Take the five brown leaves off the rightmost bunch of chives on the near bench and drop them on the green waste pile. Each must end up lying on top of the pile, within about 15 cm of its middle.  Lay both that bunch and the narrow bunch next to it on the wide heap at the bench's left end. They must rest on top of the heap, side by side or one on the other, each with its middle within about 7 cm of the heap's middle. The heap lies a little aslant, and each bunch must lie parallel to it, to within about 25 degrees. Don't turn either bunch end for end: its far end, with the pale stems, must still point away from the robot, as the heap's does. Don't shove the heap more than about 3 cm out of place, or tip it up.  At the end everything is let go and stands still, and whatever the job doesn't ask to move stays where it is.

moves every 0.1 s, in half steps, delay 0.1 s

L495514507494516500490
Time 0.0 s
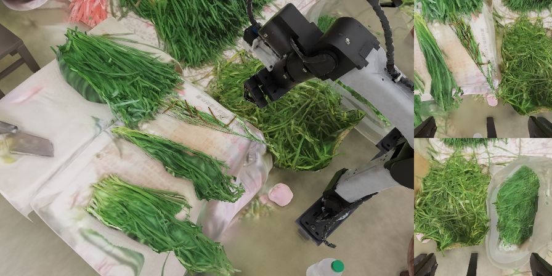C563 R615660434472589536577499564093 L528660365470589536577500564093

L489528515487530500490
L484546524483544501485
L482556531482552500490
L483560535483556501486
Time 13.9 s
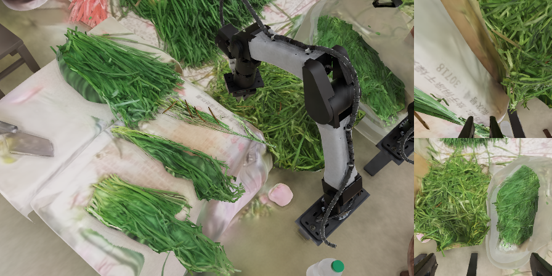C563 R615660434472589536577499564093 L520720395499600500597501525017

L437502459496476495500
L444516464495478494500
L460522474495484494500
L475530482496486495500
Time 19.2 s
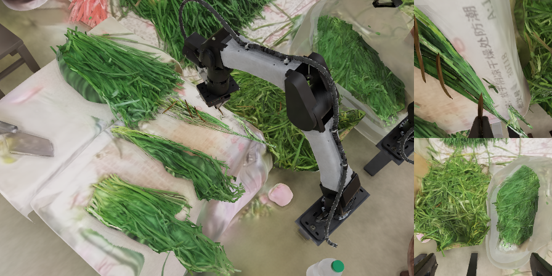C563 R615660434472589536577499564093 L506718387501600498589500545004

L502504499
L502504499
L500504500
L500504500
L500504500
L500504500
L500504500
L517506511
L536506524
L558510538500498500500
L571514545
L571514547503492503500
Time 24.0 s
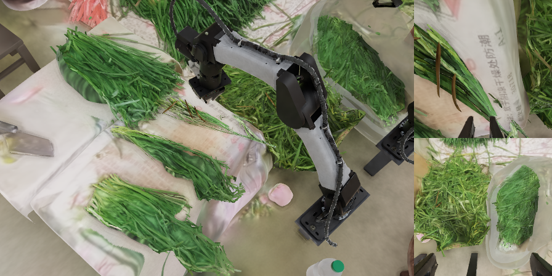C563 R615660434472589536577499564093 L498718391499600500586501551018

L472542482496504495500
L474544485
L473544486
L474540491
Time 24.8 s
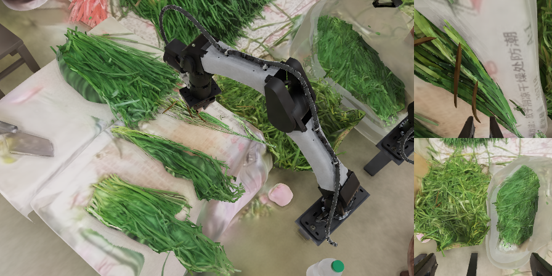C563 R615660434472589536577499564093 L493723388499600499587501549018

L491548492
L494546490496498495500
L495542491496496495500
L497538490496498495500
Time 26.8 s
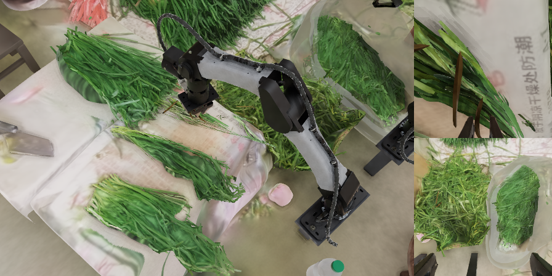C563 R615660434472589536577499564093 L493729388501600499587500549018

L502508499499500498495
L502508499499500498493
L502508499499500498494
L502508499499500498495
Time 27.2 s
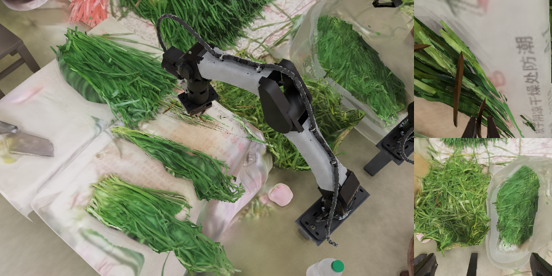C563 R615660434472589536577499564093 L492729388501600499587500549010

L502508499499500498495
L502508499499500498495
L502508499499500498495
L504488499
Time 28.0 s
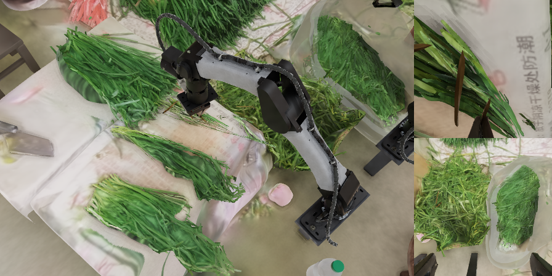C563 R615660434472589536577499564093 L493727387503600497587499549004

L513434512
L511450509
L508456509504500505500
L505456512505500506500
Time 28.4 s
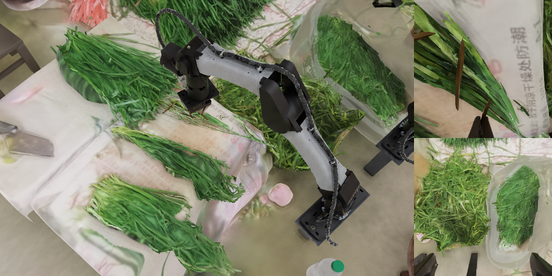C563 R615660434472589536577499564093 L494725387504600496587498550004

L503456513505500506500
L502456514506500508500
L500460513506500508500
L501468507505500506500
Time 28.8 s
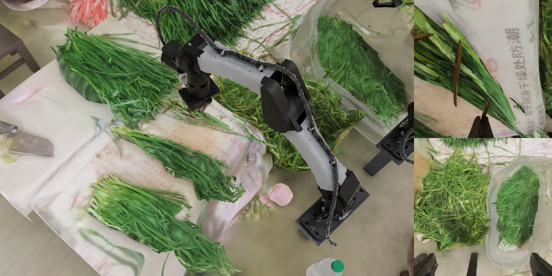C563 R615660434472589536577499564093 L494722388504600497587499550004

L497474503504498505500
L497484500
L497494500
hold
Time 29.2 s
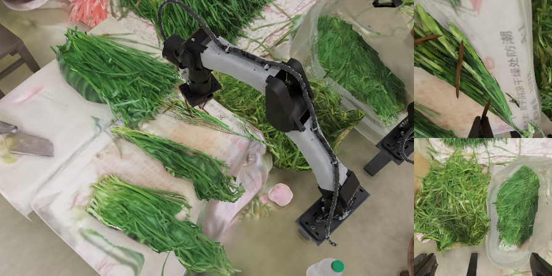C563 R615660434472589536577499564093 L494719388501600499587500550004

L500504500
L500504500
L500504500
L500504500
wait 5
L519504510500502500500
L536504522
L558506532501504502500
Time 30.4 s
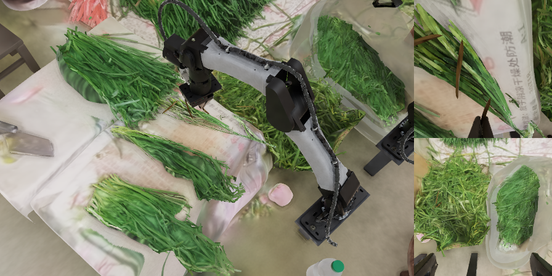C563 R615660434472589536577499564093 L496720389502600498587499550004

L567500546505504503500
L570502549507502505500
L562504549508500506500
L563512547507498505500
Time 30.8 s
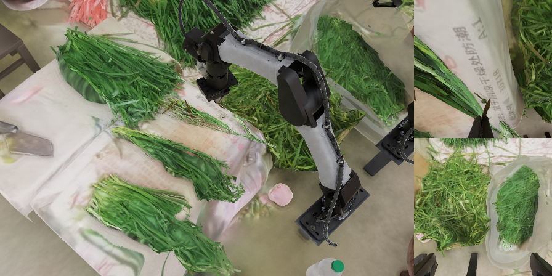C563 R615660434472589536577499564093 L509721395502600498589500546004

L563516547507498505500
L563520547505498503500
L563520547507498505500
L561522548507498505500
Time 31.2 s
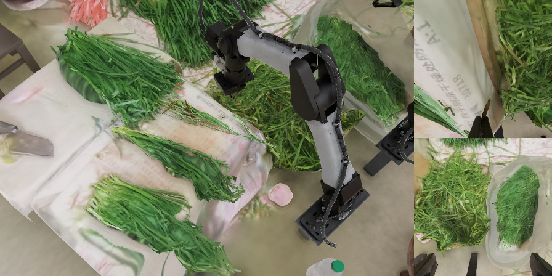C563 R615660434472589536577499564093 L519724401501600499589500545004

L563522547508498504500
L561524548508496504500
L563526547508496504500
L563528547507496502500
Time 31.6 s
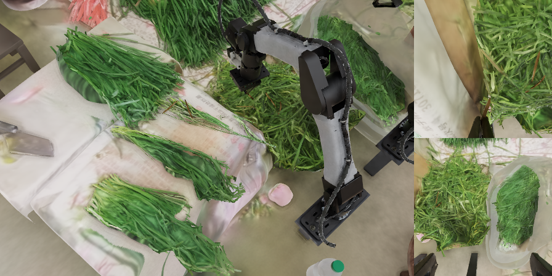C563 R615660434472589536577499564093 L532729409500600500590500544004

L561528545507498502500
L561532545507498502500
L562540542
L564546543504498502500
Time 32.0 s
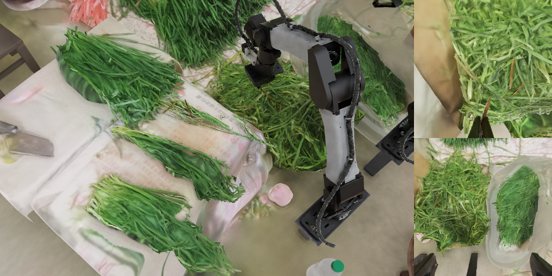C563 R615660434472589536577499564093 L542731415499600503590500543004

L563552541
L555558532
L545562522496498501500
L523554509494498500515
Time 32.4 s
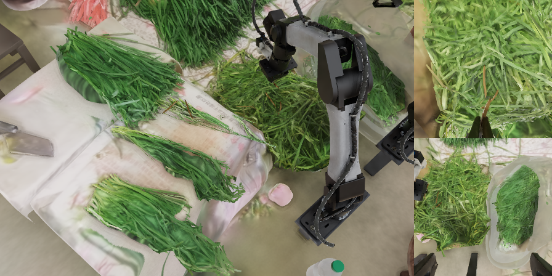C563 R615660434472589536577499564093 L554735423498600507591499541004

L507544502496498501515
L478526487496498501510
L459514477
L438498466496500501500
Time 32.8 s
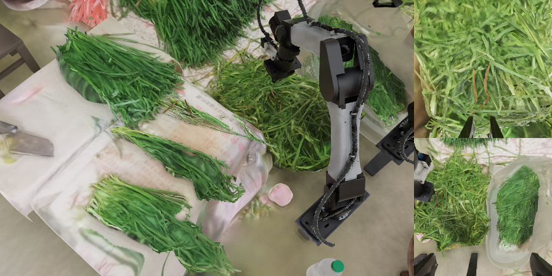C563 R615660434472589536577499564093 L554736423498600508591499542017

L424484459
L421472456498506501500
L423460458500510503500
L427456460501512502500
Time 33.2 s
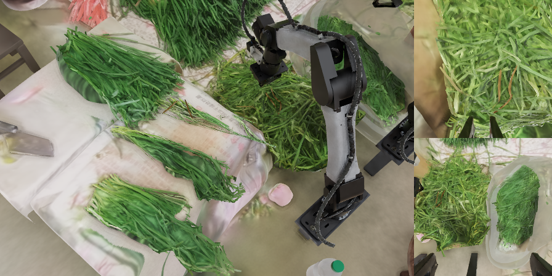C563 R615660434472589536577499564093 L543734419497600508590499544018

L428460461501512502500
L427462462501512502500
L422460466501512502500
L420456470504512502500
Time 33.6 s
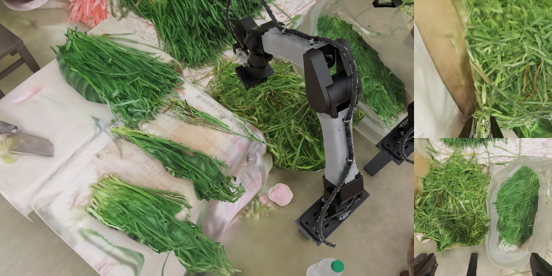C563 R615660434472589536577499564093 L529729411496600507591501542018

L420456470506512500500
L423462468506512500500
L425468466504512499500
L425472466504512499500
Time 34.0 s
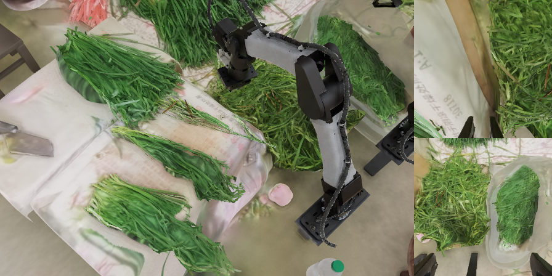C563 R615660434472589536577499564093 L517724407495599509591501541018

L423478468504512499500
L422488466503512497500
L424506465499512496500
L425520464498512494500
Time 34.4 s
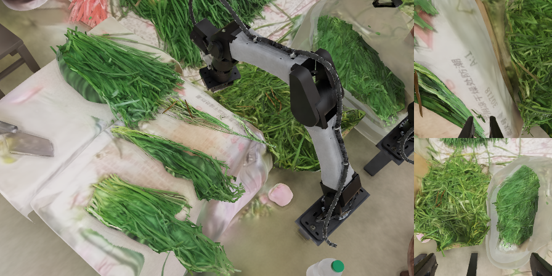C563 R615660434472589536577499564093 L502716401491599514592503540018

L429536463496514493500
L436540465498512491500
L453538475498512491500
L465542483499512493500
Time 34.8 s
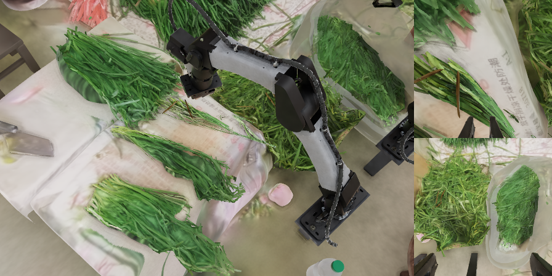C563 R615660434472589536577499564093 L490718395492599513593503538018

L474546491499510493500
L478548492502510493500
L476548494502508493500
L478542495503506495500
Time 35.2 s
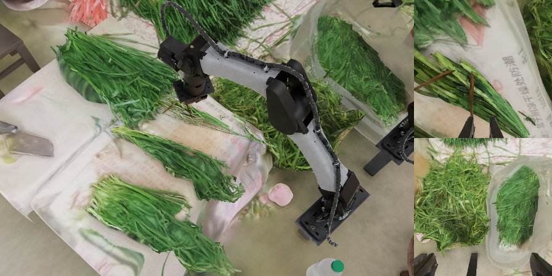C563 R615660434472589536577499564093 L487720393493599513594502535018

L482542500502504496500
L485542504503504497500
L487544506503504497500
L490548503502504496500
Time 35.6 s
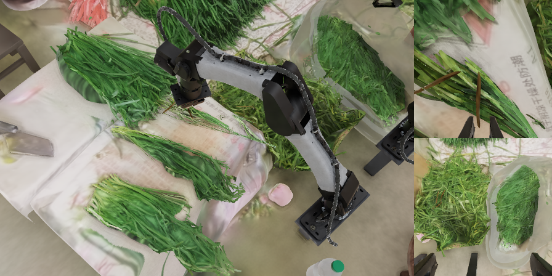C563 R615660434472589536577499564093 L485722392493599514594502535018

L493552501500504494500
L497552497499504493500
L499548496498502491500
L499544496498502491500
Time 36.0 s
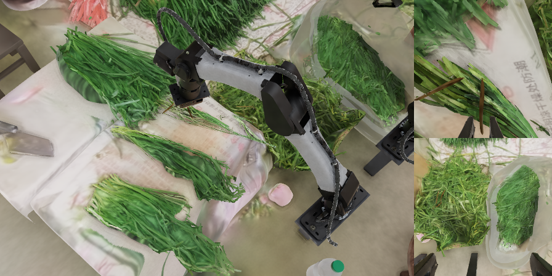C563 R615660434472589536577499564093 L484724393492599514594503534018

L499542496499502493500
L499538496499502493500
L499532496500502494500
L502522499
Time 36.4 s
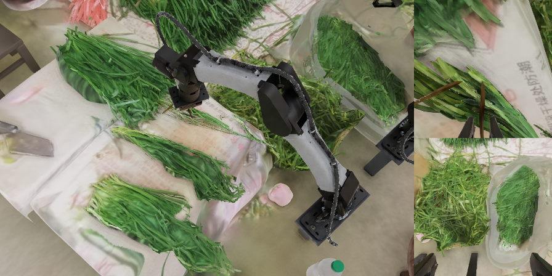C563 R615660434472589536577499564093 L484728392494599514594501534018

L501510502
L501506502
L503506500
L501504502
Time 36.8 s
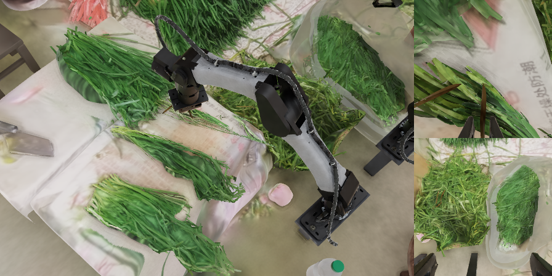C563 R615660434472589536577499564093 L484728392495599514594500533018

L503504500
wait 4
L503506500
L503510500
L501510502499500498495
L503508500499500498495
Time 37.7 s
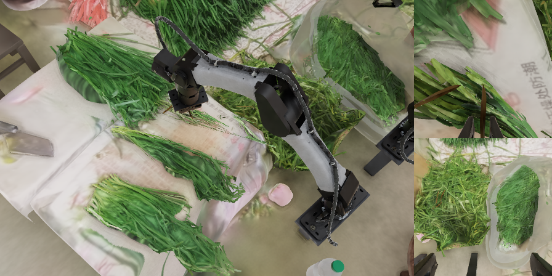C563 R615660434472589536577499564093 L484729392495599515594500533017

L503506500499500498493
L503506500499500498494
L502506499499500498495
L502506499499500498495
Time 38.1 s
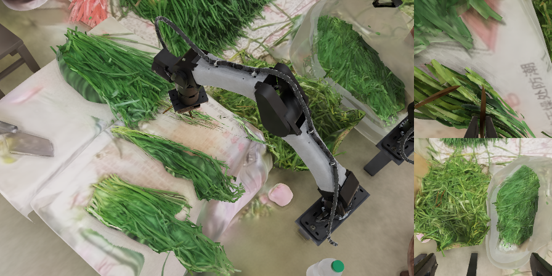C563 R615660434472589536577499564093 L484729392495599515594500533008

L502506499499500498495
L502508499
L502488499
L502468499
L510444502499500498506
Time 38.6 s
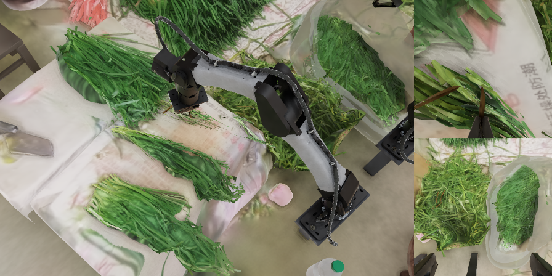C563 R615660434472589536577499564093 L484729392495599515594500533004

L519420507
L518424509
L512438505
L507450505
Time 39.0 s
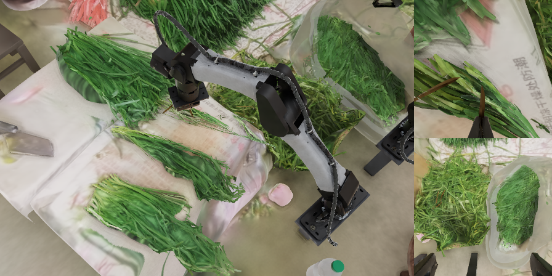C563 R615660434472589536577499564093 L485725392498599513594498533004

L504452505502498506500
L501452507504498507500
L499452508504498507500
L496452508505498509500
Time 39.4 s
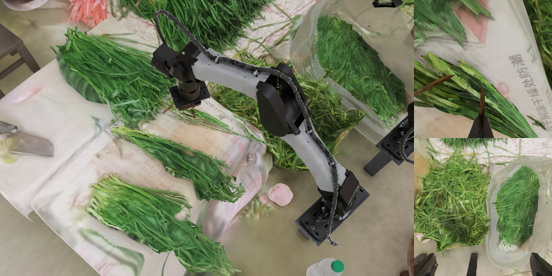C563 R615660434472589536577499564093 L486724392499599512594497533004

L494456505505498509500
L494466500504498507500
L494478500
L496492498
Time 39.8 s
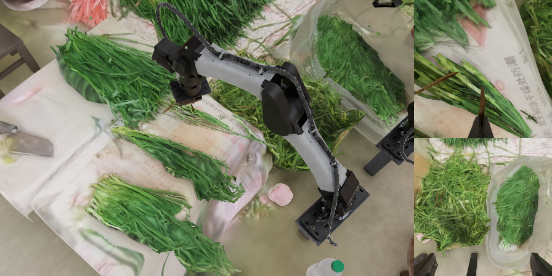C563 R615660434472589536577499564093 L486719393496599515594499534004

L497502497
L497506497
L499506498
L499506498
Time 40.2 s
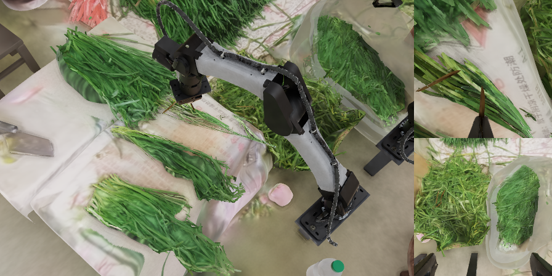C563 R615660434472589536577499564093 L486718393495599515594499534004

L500506500
L500506500
L500506500
L500506500
L500506500
L500504500
L519504507500494500500
L540506516501488502500
L565506524503482503500
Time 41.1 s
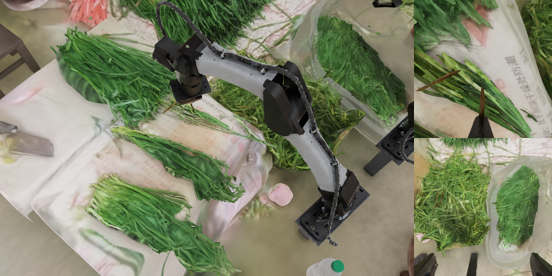C563 R615660434472589536577499564093 L487720393496599514594499535004

L572492536506478508500
L567486543510476512500
L562488542510472515500
L561498538509470514500
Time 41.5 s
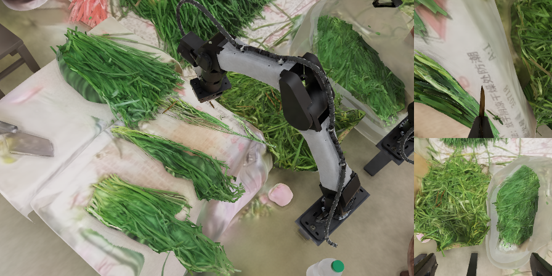C563 R615660434472589536577499564093 L501721397494599513591500542004

L561506535509470511500
L561508535509470511500
L561508535509470511500
L559508536509468511500
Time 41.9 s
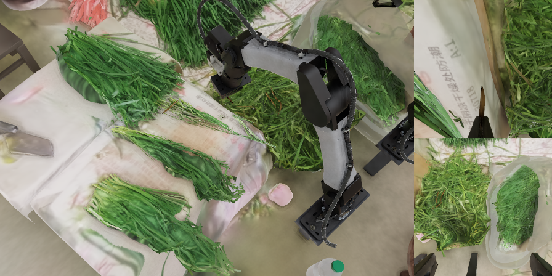C563 R615660434472589536577499564093 L516724403489598513585502552004

L561510535509468511500
L560512534509468511500
L561514532508468509500
L561516532509468511500
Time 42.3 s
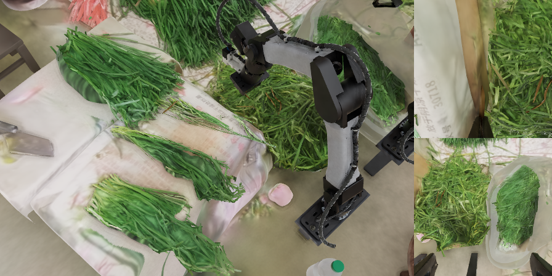C563 R615660434472589536577499564093 L529727408484598514579504562004

L561516529509468511500
L560518528507466512500
L560516528507466512500
L559520529506466510500
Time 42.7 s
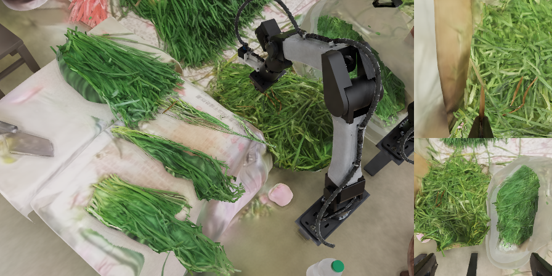C563 R615660434472589536577499564093 L541730414479597514571505570004

L560530525505466509500
L559540521502466509500
L559550518499466508500
L559556518499468508500
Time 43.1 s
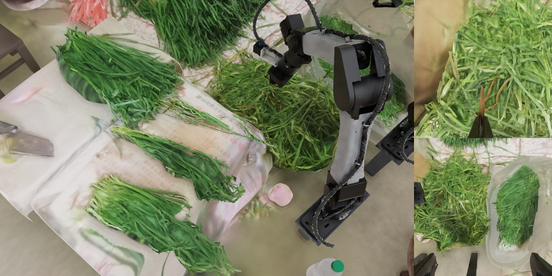C563 R615660434472589536577499564093 L553732419474595515562504578004

L559552521499468508500
L546538524503468510500
L535530523503468510500
L515526508501474510515
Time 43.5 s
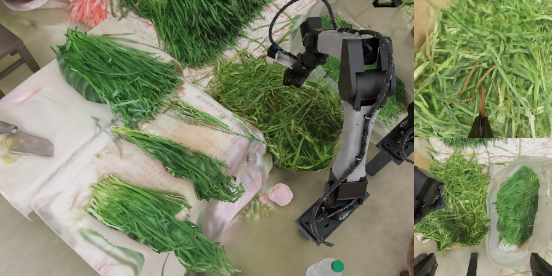C563 R615660434472589536577499564093 L565738423471595514552504585004

L499524498496482508515
L469512485496480508510
L448500478495476509500
L425488469496474511500
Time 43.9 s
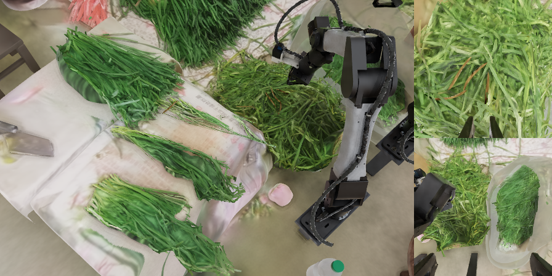C563 R615660434472589536577499564093 L565738424469594514545502589018

L411476465496472511500
L405468465499472511500
L407458463499472511500
L408452465502474512500
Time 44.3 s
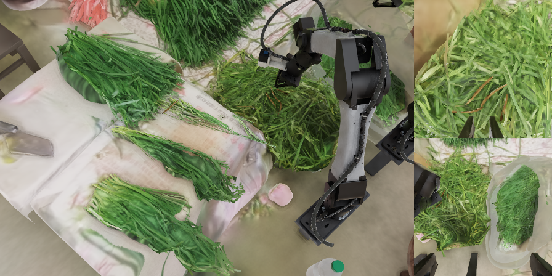C563 R615660434472589536577499564093 L554737421465593509534504594018

L408454465500474513500
L409456467499476511500
L408456468499476511500
L408456468502476512500
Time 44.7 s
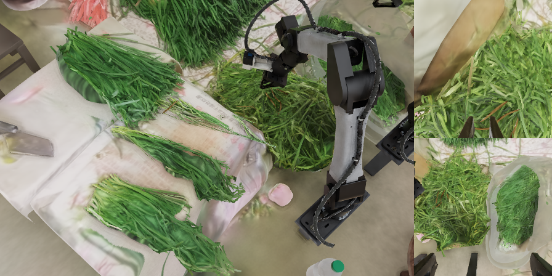C563 R615660434472589536577499564093 L539732416462592505519503598018

L406456466502476512500
L406456466502474512500
L405456468502474512500
L408458468502476512500
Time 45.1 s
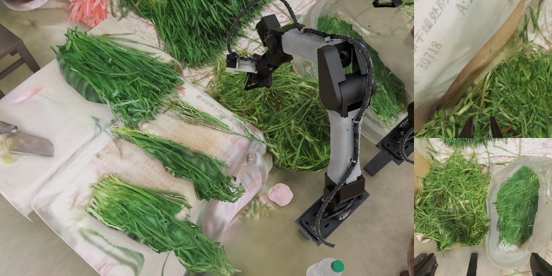C563 R615660434472589536577499564093 L525727412458591502506501600018

L408466465499476511500
L409470464498476510500
L409476464498474510500
L410486461496474508500
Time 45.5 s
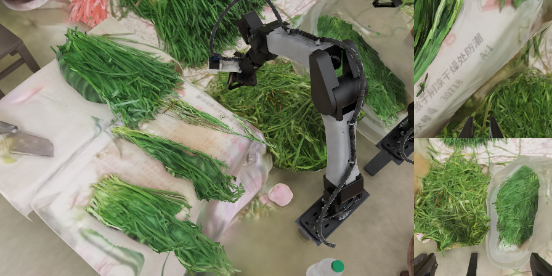C563 R615660434472589536577499564093 L512720409455589501494496600018

L410500458492474506500
L411510457490474503500
L411514457490474503500
L412514454491474505500
